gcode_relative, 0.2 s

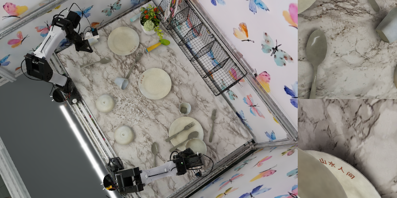R 382 -407 95, 41 6 -91, -91 -5 -41, 10. L 240 365 190, 31 -43 -85, -23 -90 37, 0. Camera 197 -303 1445, 13 20 -97, 84 -54 0

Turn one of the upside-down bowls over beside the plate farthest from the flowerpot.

T1 G91 G1 X3.6 Y-24.7 Z-9.9 A0.1 B-0.3 C-5.8 S0.0
